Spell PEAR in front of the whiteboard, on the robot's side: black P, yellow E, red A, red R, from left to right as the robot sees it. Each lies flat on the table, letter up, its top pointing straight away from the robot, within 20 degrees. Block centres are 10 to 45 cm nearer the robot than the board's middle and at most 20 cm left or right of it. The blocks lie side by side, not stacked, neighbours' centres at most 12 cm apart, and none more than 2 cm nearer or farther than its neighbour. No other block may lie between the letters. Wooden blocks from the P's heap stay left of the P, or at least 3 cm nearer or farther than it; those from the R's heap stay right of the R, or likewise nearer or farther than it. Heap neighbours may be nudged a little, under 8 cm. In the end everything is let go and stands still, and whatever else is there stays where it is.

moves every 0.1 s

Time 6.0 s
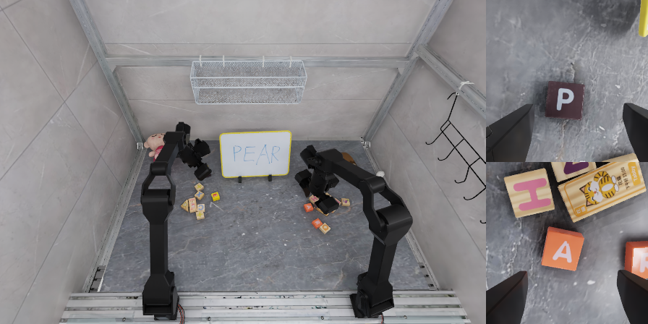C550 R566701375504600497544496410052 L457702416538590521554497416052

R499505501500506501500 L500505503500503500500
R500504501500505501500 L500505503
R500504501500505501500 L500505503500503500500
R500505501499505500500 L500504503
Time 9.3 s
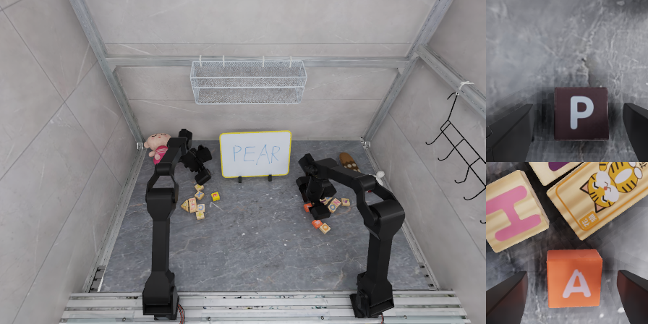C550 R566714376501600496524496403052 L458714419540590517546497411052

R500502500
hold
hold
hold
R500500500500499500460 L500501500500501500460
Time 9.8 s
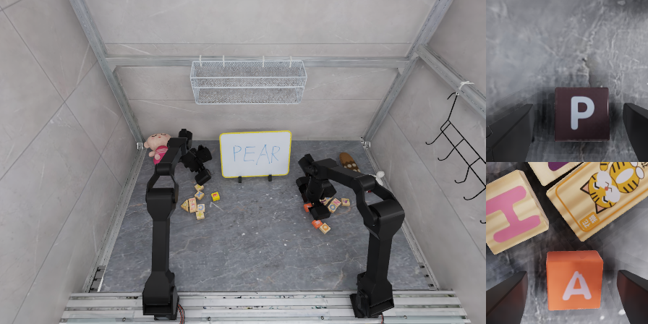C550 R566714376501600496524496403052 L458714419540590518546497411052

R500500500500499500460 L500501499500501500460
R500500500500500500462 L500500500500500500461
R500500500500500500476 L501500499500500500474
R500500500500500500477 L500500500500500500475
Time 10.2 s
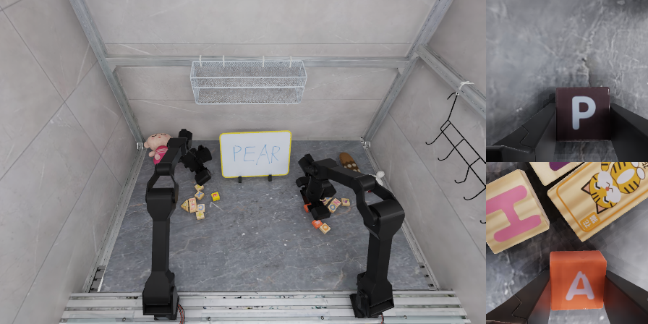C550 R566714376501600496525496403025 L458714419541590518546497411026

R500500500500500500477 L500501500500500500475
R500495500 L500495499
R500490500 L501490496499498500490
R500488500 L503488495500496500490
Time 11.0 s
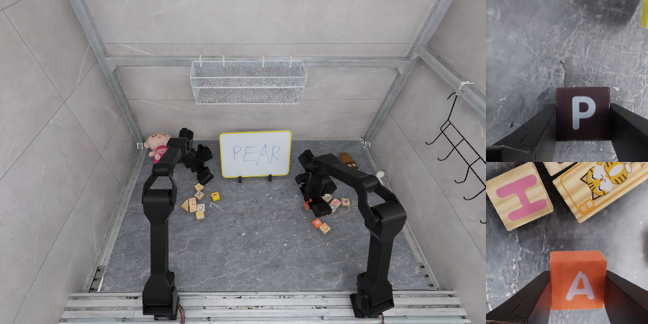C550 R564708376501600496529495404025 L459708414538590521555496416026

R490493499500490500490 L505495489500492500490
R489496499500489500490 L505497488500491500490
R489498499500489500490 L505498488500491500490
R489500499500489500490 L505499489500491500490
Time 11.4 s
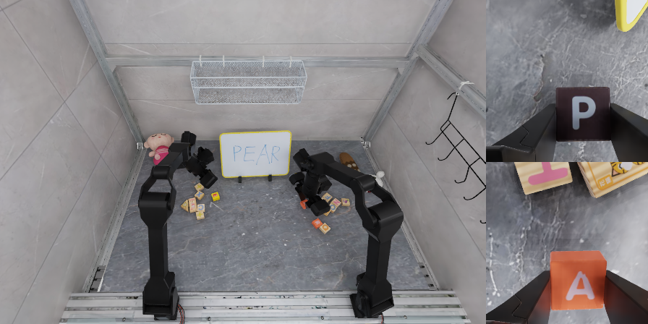C550 R560706376501600496543496410025 L461707410535590525564496423026

R488500499500489500490 L505499489500491500490
R488500498500488500490 L505499488501491501490
R489500498500488500490 L505499488501491500490
R488500499500488500490 L504499488500491500490
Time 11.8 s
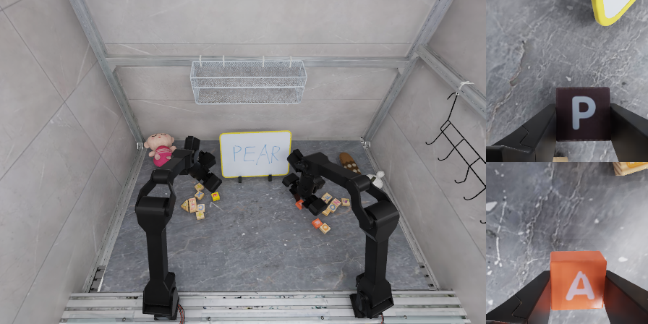C550 R555706376501600496557496418025 L463707405531590529573497432026

R488500499500489500490 L505499489500491500490
R488500498500489500490 L505499488500491500490
R488500498500489500490 L506499488500491500490
R488500499500488500490 L505499488501491500490
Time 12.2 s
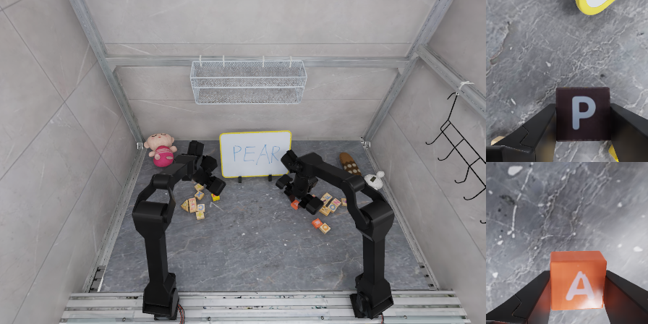C550 R551706375502600496569496428025 L465706400527591533581497441026

R488500499500488500490 L504499489501491500490
R489500499500488500490 L505500488500491500490
R489500498499489500490 L506499489500491500490
R488500498500489500490 L505499489501491500490
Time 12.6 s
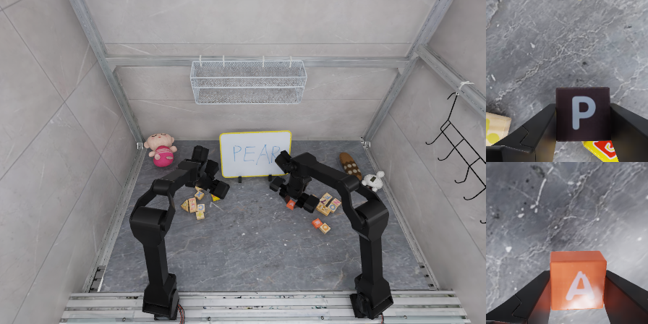C550 R546706375502600496580496440025 L468706395522591536587498451026

R488500499500489500490 L504499489501491500490
R488500499500488500490 L505498488500491500490
R488500499500488500490 L505498488500491500490
R489500498500488500490 L505499488500491500490
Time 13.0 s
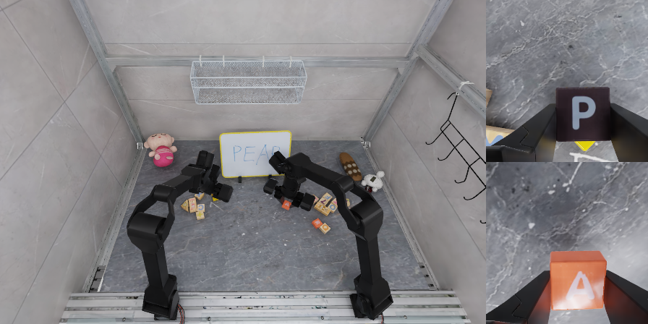C550 R541706375502600496588496453025 L469706390517591538593498462026

R488500498500489500490 L505500488501491500490
R488500498499489500490 L505499488501491500490
R489500499500489500490 L505500488500491500490
R489501498500488500490 L505499488500491500490
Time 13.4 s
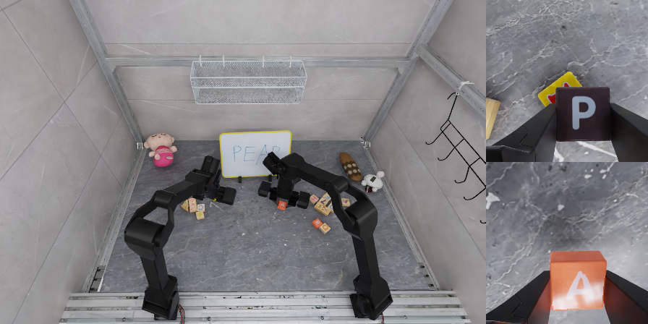C550 R537706374502600496594497467025 L471706385512591540597499474026

R488501499500488500490 L505499489501491500490
R488500499500489500490 L505499488500491500490
R488500499500489500490 L505499489500491500490
R493500499500493500490 L503499493501494500490
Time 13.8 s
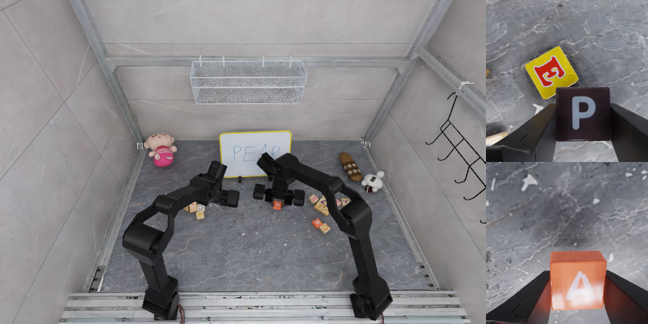C550 R532707374502600497598497482025 L473706380506591541599500486026

R495501499500494500490 L502502494501495500490
R494502499499493500490 L502503494500495500490
R493502499500494500490 L503503494500495500490
R494503499500494500490 L502502495501496500490
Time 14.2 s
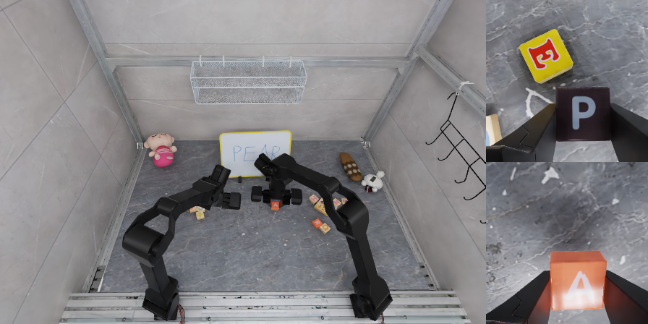C550 R530707374503600496599497490025 L474707378503591541600500491026

R495504499500495499490 L501504495501496500490
R495505500500496500490 L502505495500496500490
R496504499500496500490 L502503496500497500490
R497504500500497500490 L501503497500498500490
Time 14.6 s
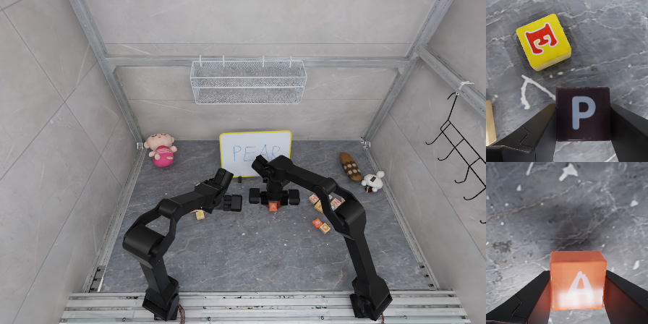C550 R528709373503600496600497496025 L475709376501591542600501496026

R497504500500497500490 L501504497500498500490
R498504500500497500490 L502503498501498500490
R498504499 L501503498500497500490
R498503499500498500490 L501503498
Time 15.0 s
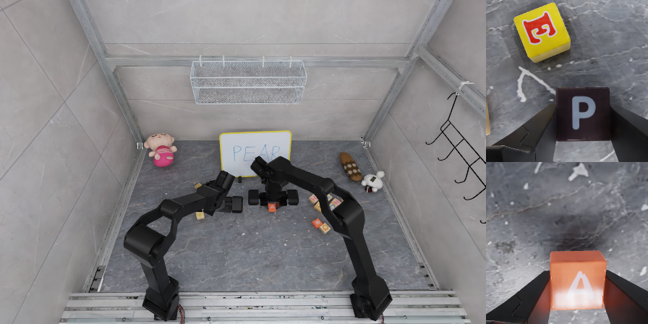C550 R528711373503600496600497499025 L475710375500591542600501499025

R498503500500498500490 L501502498
R498504500 L500503499501499500490
R498504500500498500490 L500504499
R499504500 L500504499500498500490
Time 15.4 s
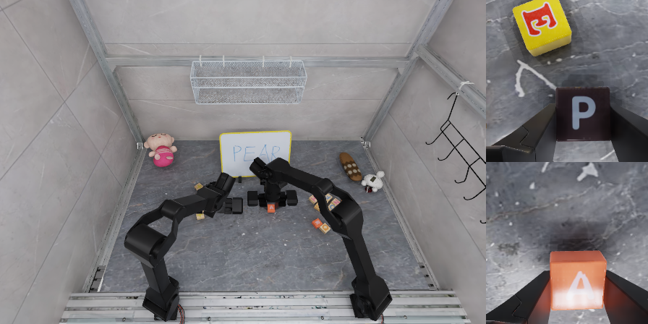C550 R527712373503600496600497501025 L475711374499591542600501500025

R499505499 L501505499
R499505499500499500490 L501504500
R499505499 L500503500
R500503500
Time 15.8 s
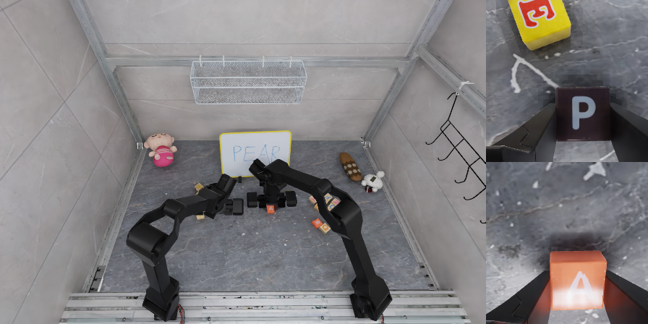C550 R526714373503600497600498502025 L475713374499591542600501501025

hold
hold
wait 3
R500500500499499500518 L501500500501499500528
R500500499499499499518 L501500500501499499528
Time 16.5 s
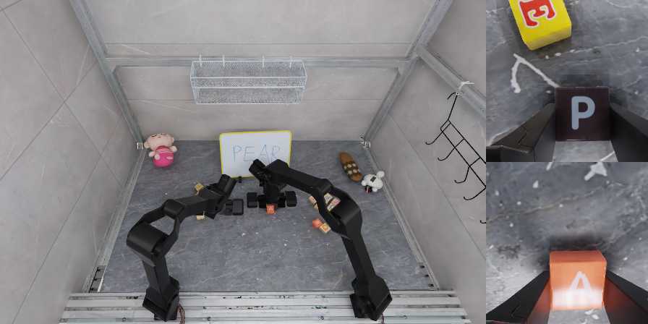C550 R527714373503600496600497503034 L475713374498591542600501502037

R500500500500500500517 L500500500500500500526
L500500500500500500505
hold
hold
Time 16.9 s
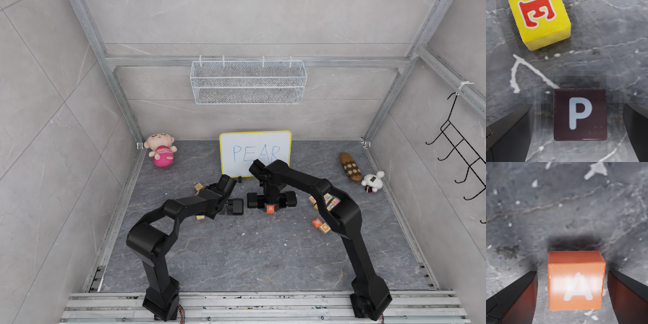C550 R527714373503600496600497503040 L475713374498591542600501502053

hold
hold
R500494500 L500495500
R501489500 L500489500
R503487499500499500500 L500486500
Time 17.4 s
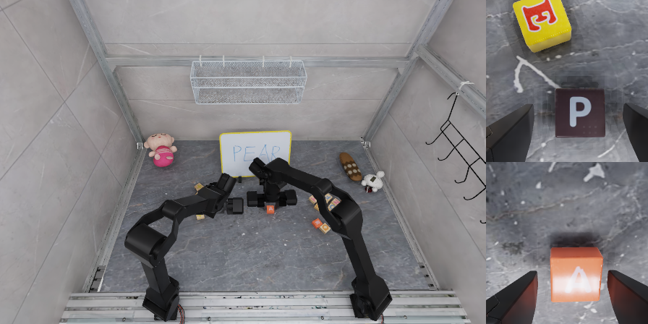C550 R527711373503600496600497503040 L475711374498591542600501502053

R506489498500498500500 L500486501499500500500
R509493497500497500500 L499489503498499500500
R512496496500496500500 L499491504497498500500
R513498496500496500500 L498496504496497499500
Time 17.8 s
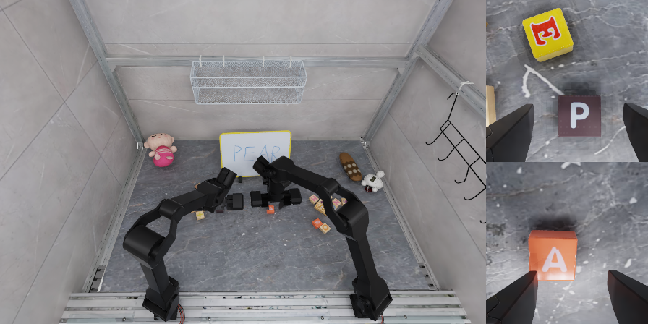C550 R530709372503600496600497507040 L475706375497592540600501504053

R513499496500496500500 L499498504496497499500
R513500496500496500500 L498500504496497500500
R513500496500496500500 L499500504496497500500
R513500496500496500500 L498500504496498500500
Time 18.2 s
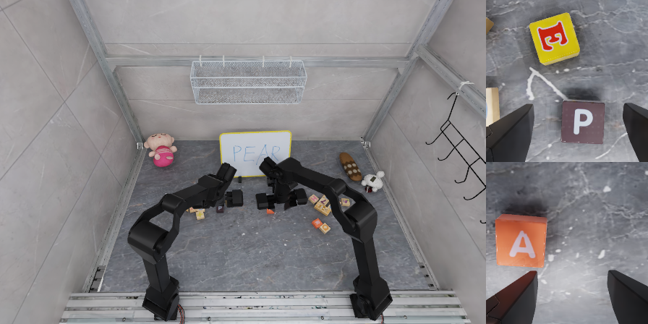C550 R535708370503600496599498513040 L474706376496594534600501508053

R512500496500496500500 L499500504496498499500
R513501496500496500500 L499500504496497499500
R513500496500496500500 L499500504496497499500
R513500496500496500500 L498500504496497499500
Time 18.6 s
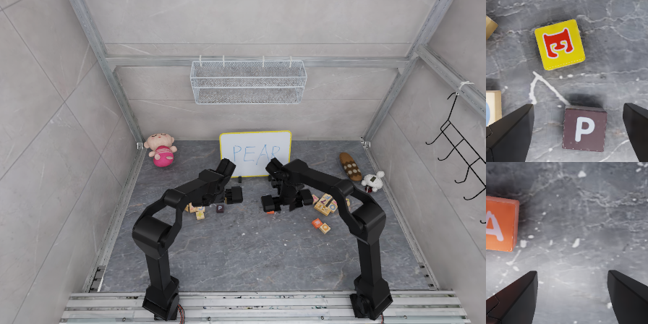C550 R541708368503600496598498518040 L474706378495596529599501512053

R513500496500496500500 L498500504496497499500
R513501496500496500500 L498501504496497499500
R513500496500496500500 L499500504497497500500
R513500496500496500500 L498500504496497500500
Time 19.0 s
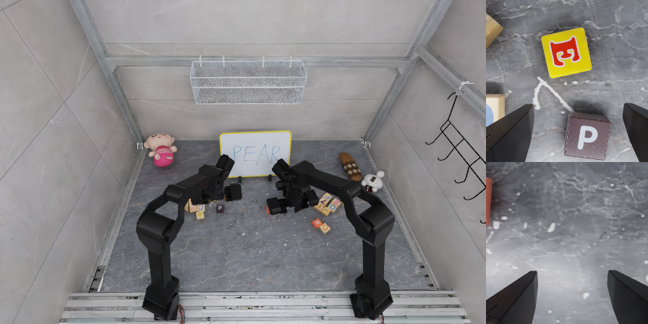C550 R545708367503600496597498523040 L473707379495597524599501516053

R513501496500496500500 L498500504496497499500
R513500496500496500500 L498500504496498499500
R513500496500496500500 L499501504496498499500
R513500496500496500500 L499500504496497499500
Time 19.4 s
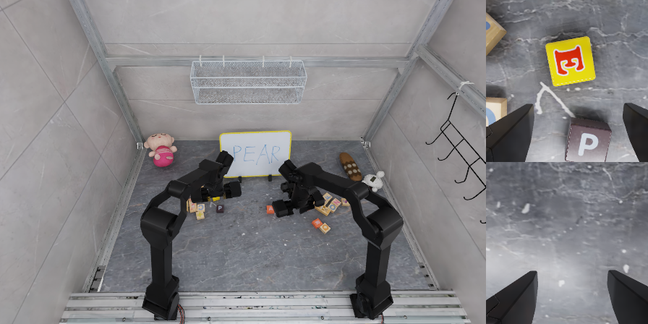C550 R551708365502600496596499529040 L472707381495598518598501520053

R513500496500496500500 L499501504496497499500
R513500496500496500500 L498501504496497499500
R513500496500496500500 L498501504496497499500
R512500496500496500500 L499500504496497499500
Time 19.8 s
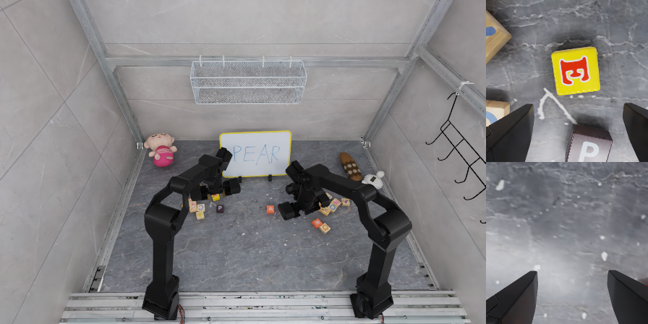C550 R556708363502600496594499534040 L471707383495599512597502524053

R512500496500496500500 L499499505497497499500
R513500496500495500500 L499500504497497498500
R513500496501496500500 L499500503496498498500
R508500497 L499500503497499499500
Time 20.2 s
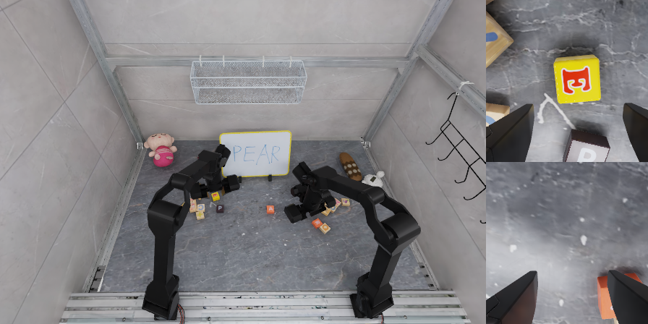C550 R560707362502600496592500539040 L471707384497600507596501528053

R507500498500498500500 L499500502498499500500
R508500498500497500500 L499501503498498499500
R508501497 L500501502497498499500
R508501497500498500500 L499500502497498499500
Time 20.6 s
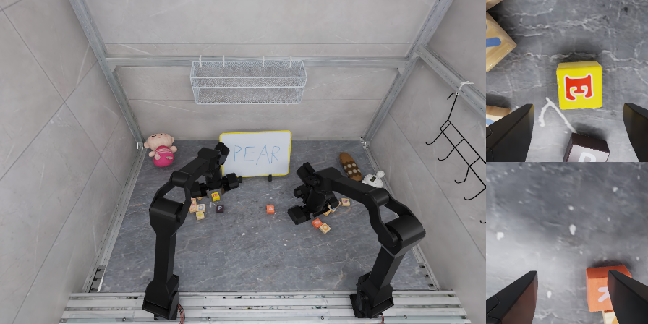C550 R563707361502600496591500542040 L470707385497600504595502530053

R507500498500497500500 L499500502
R507499499 L500500502498499499500
R506500498500498500500 L500500502
R505500498 L500500502498499499500
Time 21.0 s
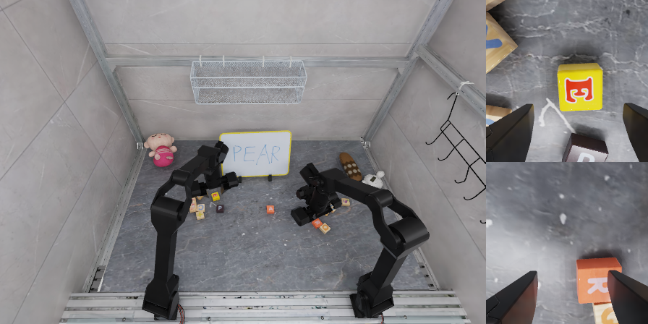C550 R566707360502600496590500544041 L470707386498600502595502531053

R505500498500498500500 L500501502
R505500498 L500501502499499500500
R505501498 L500500502499498500500
R505501499500499500500 L500500501
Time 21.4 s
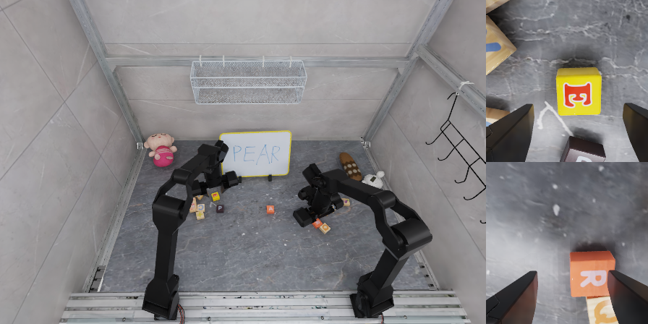C550 R567707359502600496589500546041 L470707387498600500594502533053

R504500499 L500500501499499499500
R504500499500498500500 L499501501
R504501498 L499501502498499499500
R504501499500499500500 L500502502
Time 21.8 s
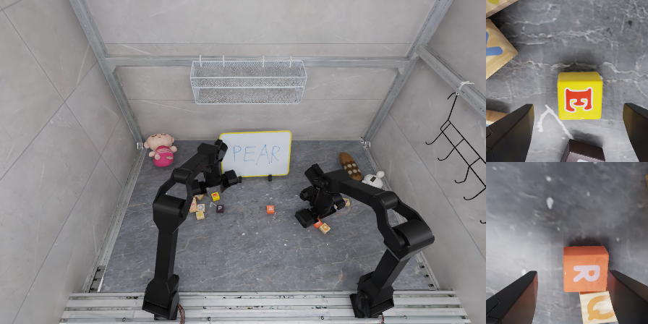C550 R569707359502600496588500548041 L469707387499600499594502534053

R504502499 L500501501
R504502499500498500500 L499502501498499499500
R504502498 L500501502
R502501499
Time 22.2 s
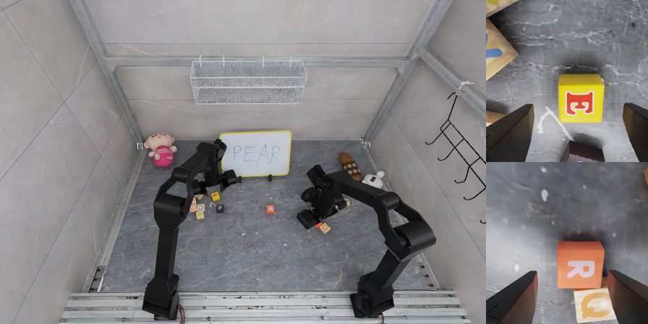C550 R570708358502600496587501550041 L469708388500600497594501535053

hold
hold
hold
R501502501 L500502500
R502504501 L501505499
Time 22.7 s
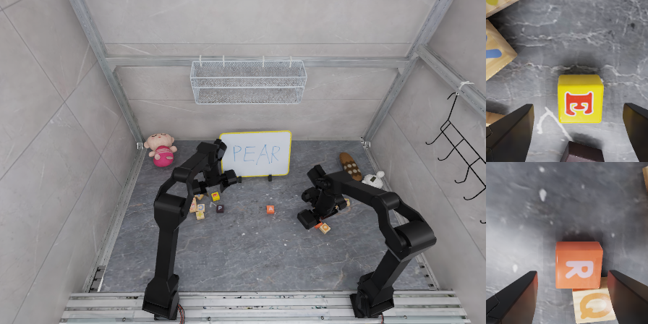C550 R571708358502600496587501549041 L469708388500600497594501535053

R501505501500501500500 L502506499
R501505501 L501505498
R501505501 L501504499
R501505500500501500500 L501505500
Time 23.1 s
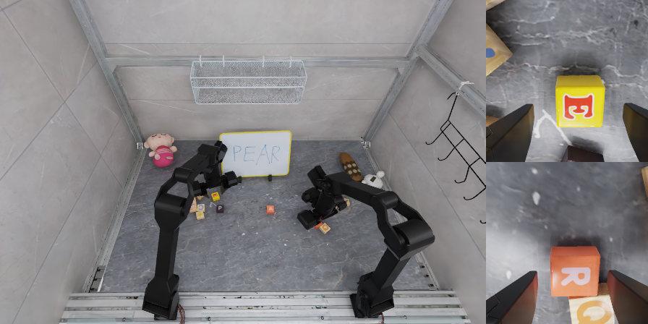C550 R571710359502600496587501549041 L470710387500600497594501535053

R501505500 L501505499
R500505500 L500505499
R500504500 L501504499
R500504500 L501504500
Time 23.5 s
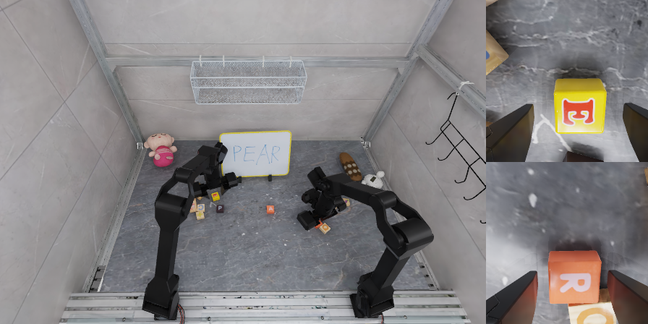C550 R571712359501600496588501548041 L470712387500600497594501535053

R500505500 L500505500
R500505500 L500505500
R500505499 L500505499
R500504500 L500504499
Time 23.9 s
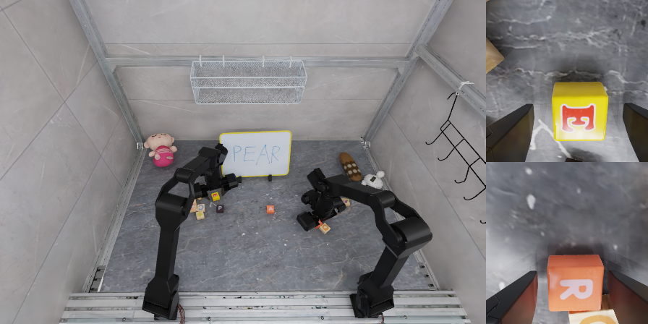C550 R571713359501600496588501548041 L470713387500600497594501535053

R500503500 L500502499
hold
hold
hold
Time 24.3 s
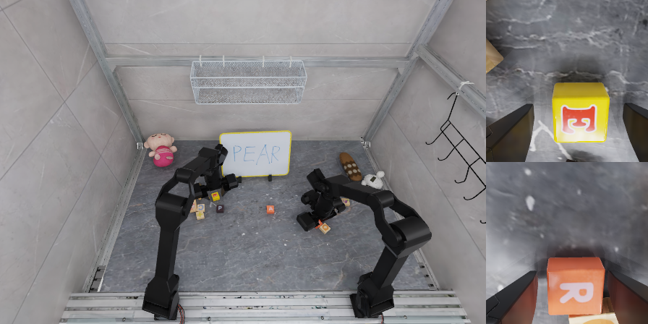C550 R571714359501600496588501548041 L470714387500600497594501535053

R500500499500501500460 L500501500500500500460
R500500500500501500460 L500501500500500500460
R500500500500500500474 L500500500500500500462
R500500500500500500476 L500501500500500500475
